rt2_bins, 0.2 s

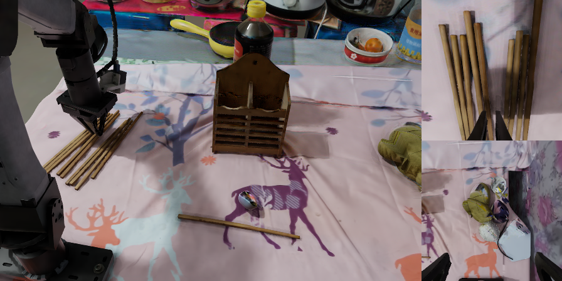R 278 -354 297, 43 0 -90, 1 -100 0, 93. L 285 348 30, 1 0 -100, -24 -97 0, 12. Camera -238 1 554, 71 14 -69, 19 -98 0

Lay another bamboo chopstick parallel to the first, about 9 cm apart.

0 128 128 128 128 128 128 0 126 129 139 128 130 127 196
